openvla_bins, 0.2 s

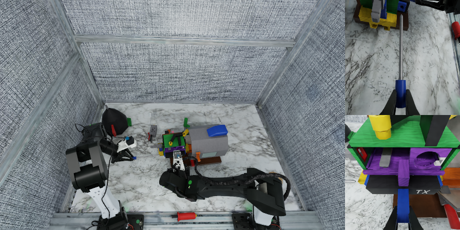R 19 238 837, -12 -37 92, 99 -10 10, 14. L -208 216 841, 72 49 49, 13 60 -79, 13. Camera 900, 3 -63 -78

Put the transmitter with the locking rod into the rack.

128 127 129 128 128 128 0 128 128 128 128 128 128 0
